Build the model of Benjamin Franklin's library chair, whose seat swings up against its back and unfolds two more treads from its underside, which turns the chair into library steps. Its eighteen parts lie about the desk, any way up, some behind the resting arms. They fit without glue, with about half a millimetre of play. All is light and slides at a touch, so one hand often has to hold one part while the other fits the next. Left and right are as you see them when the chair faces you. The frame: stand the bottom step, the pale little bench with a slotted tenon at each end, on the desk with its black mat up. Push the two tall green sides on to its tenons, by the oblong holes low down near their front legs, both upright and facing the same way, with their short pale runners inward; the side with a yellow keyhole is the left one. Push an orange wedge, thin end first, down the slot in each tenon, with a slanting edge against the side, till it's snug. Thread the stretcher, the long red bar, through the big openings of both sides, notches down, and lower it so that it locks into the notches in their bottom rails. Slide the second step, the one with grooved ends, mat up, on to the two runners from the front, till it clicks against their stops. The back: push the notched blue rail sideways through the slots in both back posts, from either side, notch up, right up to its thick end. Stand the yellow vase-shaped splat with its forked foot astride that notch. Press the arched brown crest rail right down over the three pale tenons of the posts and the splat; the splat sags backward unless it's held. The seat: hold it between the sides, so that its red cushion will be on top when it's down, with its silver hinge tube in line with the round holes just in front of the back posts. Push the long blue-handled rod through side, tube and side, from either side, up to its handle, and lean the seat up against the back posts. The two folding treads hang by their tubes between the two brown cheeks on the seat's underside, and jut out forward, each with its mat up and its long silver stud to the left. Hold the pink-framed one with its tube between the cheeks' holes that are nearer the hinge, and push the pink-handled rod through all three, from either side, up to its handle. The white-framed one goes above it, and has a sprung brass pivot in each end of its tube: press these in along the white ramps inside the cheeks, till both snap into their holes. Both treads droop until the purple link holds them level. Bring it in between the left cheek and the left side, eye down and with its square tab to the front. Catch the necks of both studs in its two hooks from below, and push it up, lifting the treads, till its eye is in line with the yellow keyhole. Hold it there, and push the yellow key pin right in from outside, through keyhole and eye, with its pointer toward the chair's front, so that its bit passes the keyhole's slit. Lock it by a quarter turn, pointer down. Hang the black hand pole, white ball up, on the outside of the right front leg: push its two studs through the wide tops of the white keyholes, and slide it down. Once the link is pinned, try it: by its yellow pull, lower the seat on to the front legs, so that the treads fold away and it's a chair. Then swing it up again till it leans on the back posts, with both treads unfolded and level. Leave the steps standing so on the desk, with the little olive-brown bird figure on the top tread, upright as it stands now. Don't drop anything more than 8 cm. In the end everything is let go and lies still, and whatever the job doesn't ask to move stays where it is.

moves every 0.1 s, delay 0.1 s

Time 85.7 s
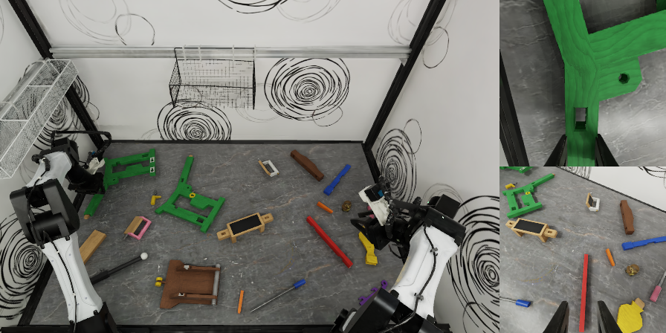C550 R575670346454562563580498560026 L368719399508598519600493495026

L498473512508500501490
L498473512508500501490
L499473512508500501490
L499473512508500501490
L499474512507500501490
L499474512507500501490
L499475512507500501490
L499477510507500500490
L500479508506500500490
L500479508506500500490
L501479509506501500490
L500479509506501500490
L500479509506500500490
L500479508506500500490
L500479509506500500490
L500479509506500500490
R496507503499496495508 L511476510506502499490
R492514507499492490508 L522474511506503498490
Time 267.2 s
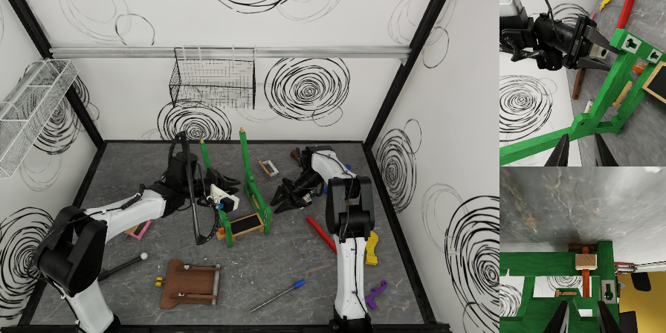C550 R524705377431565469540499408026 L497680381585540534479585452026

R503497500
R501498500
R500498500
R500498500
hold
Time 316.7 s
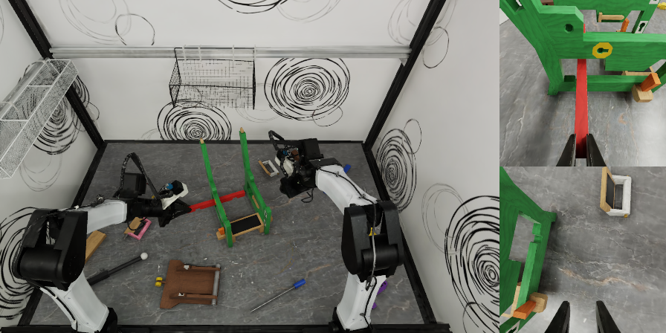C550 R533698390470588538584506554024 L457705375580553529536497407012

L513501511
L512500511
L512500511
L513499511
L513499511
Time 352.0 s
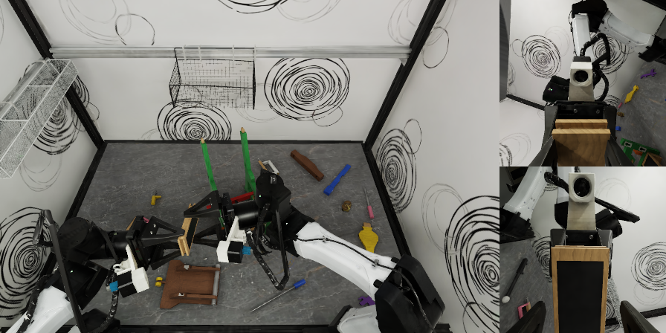C550 R470643325403498476494405531069 L472639316600492501508593466044

R495501500 L498495497503499499490
R497499500 L498495497504499498490
R498499500 L498495497504499498490
L499495497504499498490
L499495497504499498490
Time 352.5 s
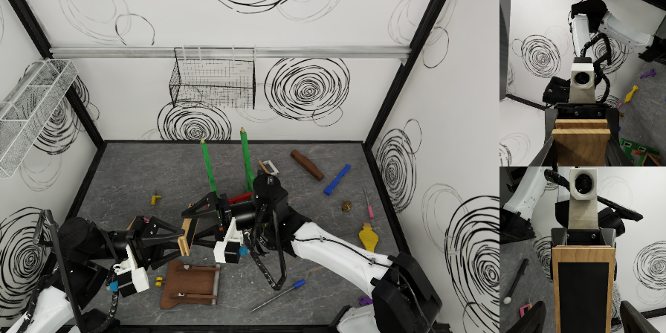C550 R469644325403498476494405532069 L472639316600492501508593465044

L498495498504499498490
L498495498504499498490
L498495498504499498490
L499495497504500498490
L499495497504500498490
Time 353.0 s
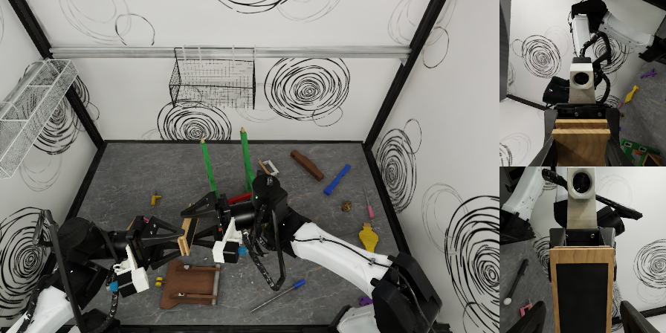C550 R469644325403498477494406533069 L472639316600492501508594466044

L498495496504500498490
L498495496503499499490
L498495496503499499490
L499496496503500499490
L499496498503499499490
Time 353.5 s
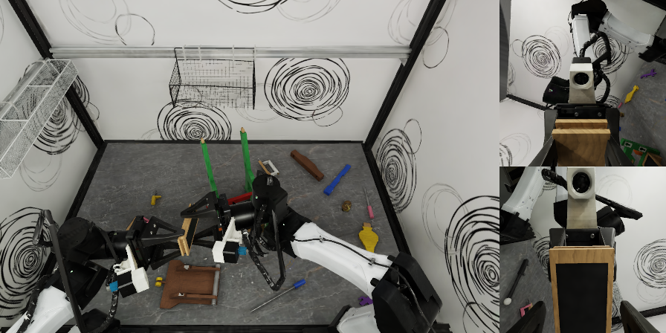C550 R469644325403498477494406533069 L472639316600492501508593465044

L498495498503499498490
L498494497504499498490
L498495497504499498490
L499495497504500498490
L498495497504499498490
L498495497504499498490
L498495496504499498490
L499496497503499499490
L499496497503499499490
L498496498503499499490
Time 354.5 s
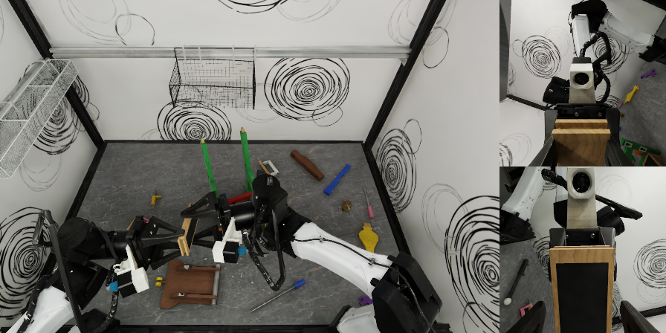C550 R469644325403498477494406533069 L472639316600492501508593466044

L498495498503499499490
R500500500501500500460 L498495498504499498490
R500500500501500500460 L499495497504499498490
R500500500501500500460 L499494497504499498490
R500499500501500500460 L498495497504500498490
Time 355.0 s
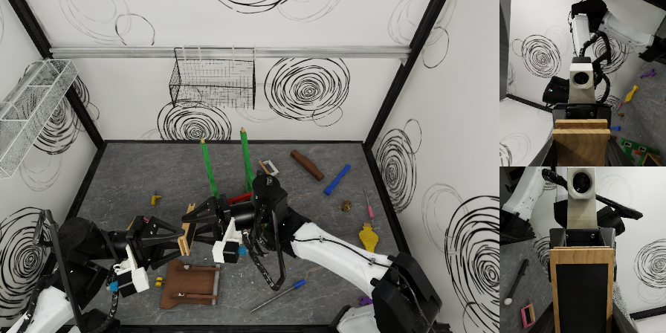C550 R469644325403498477494406533044 L472639316600492502508593465044

R500499500501500500460 L498495498504499498490
R500499500501500500460 L498494497504499498490
L498494495504500498490
L498494496504500498490
L499495497504500499490
L499495496504500498490
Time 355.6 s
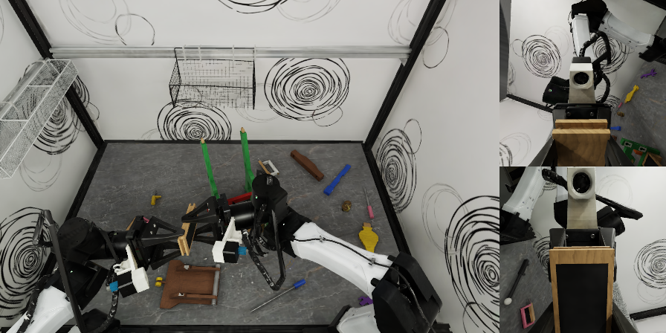C550 R469644325403498477494406533044 L472639316600491502509593466044

L498494495504500498490
L498494496504500498490
L498494496504500498490
L499495496504500498490
L498494495504500498490
L498494496504500498490
L498494496504500498490
L499494496504500498490
L498494495504500498490
L498494496504500498490
L498494496504500498490
L499495496504500498490
L498494495504500498490
L498494496504500498490
L498494496504500498490
L499495496504500499490
L498494495504500498490
L498494496504500498490
L498494496504500498490
L499495496503500499490
L498494495504500498490
L498494496504500498514
L498494496503500498512
L499495496503500499512
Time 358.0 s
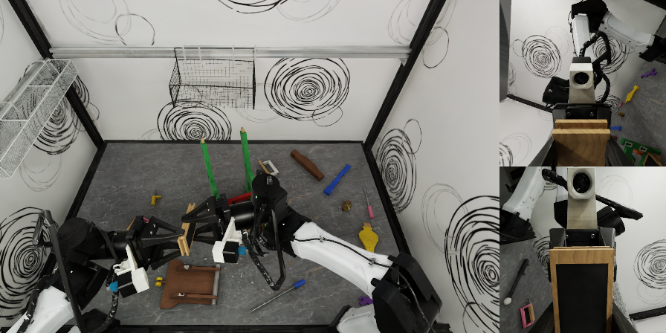C550 R469644325403499477494406532044 L472638316600491502509594466049

L499495496503500499500
L499495496503500499500
L498495497503500499500
L494496497503500499500
L490496496503500499500
L485497496503500499500
L481498495
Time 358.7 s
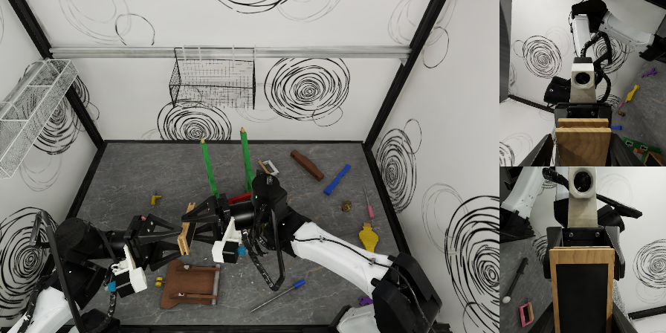C550 R469644326403499478494405532044 L471638316600491502509594467055

L481499495
L482498493502502499500
L487498491502502499500
L490498491502503499500
R505507505496504496490 L494497492502502499500
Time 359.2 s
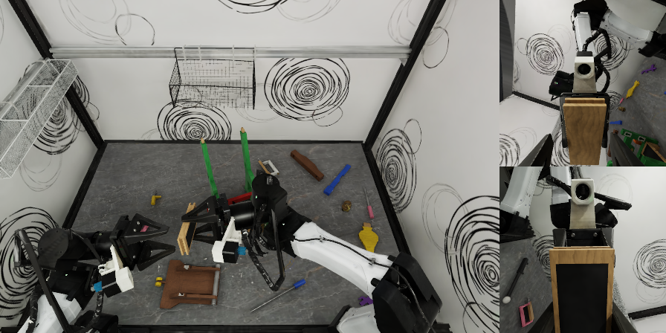C550 R469644326403499478494406532044 L464639316600491503510594467055

R509514511493508493490 L496497494
R519528519487514486490 L498498496
R526541525483520481490 L498499498
R539558530478526474490
R547571528474529470490
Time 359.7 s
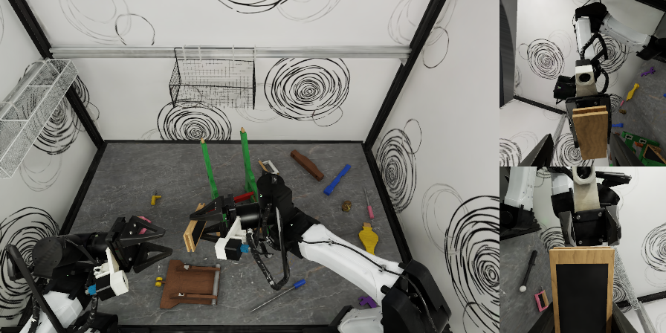C550 R474649329401507488489410543044 L463638315600490501510595469055

R557580520472529466490 L500504510495498500500
R564584511472528464490 L500506521490497500500
R565584502472526463490 L501512538483495500500
R565583495472523462490 L501514550478493499500
R548577500473517460490 L501518560475491499482
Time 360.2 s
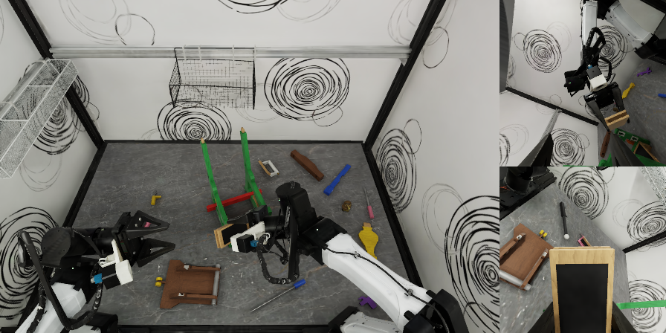C550 R495671336411543516481435573044 L464642321600492503509590457055

R533572507474512458490 L500519566473489499482
R522562511477507460490 L498525568473487499490
R520552510481504464490 L497533569472487500500
R521541501486501470490 L496539564472487500500
R519534497488499473490 L495545562472487501500
